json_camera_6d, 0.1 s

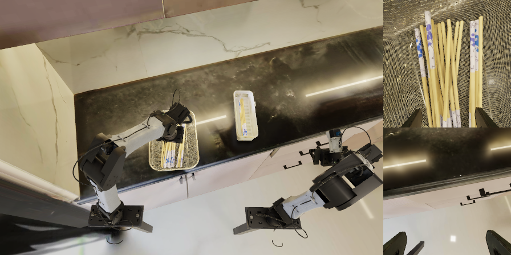R 559 100 999, -7 -23 97, 99 -9 6, 91. L -87 40 1014, 0 21 98, 99 11 -2, 61. Camera 996, 0 -46 -89
{"right": {"position": [0.559, 0.100, 0.999], "rotation": [-0.071, -0.968, -0.239, 0.995, -0.086, 0.055], "gripper": 0.091}, "left": {"position": [-0.087, 0.040, 1.014], "rotation": [0.108, -0.972, 0.209, 0.994, 0.106, -0.019], "gripper": 0.061}}

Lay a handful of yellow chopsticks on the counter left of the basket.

{"right": {"position": [0.559, 0.102, 1.001], "rotation": [-0.066, -0.970, -0.235, 0.995, -0.083, 0.060], "gripper": 0.092}, "left": {"position": [-0.091, 0.045, 1.019], "rotation": [0.104, -0.972, 0.210, 0.994, 0.108, 0.009], "gripper": 0.060}}
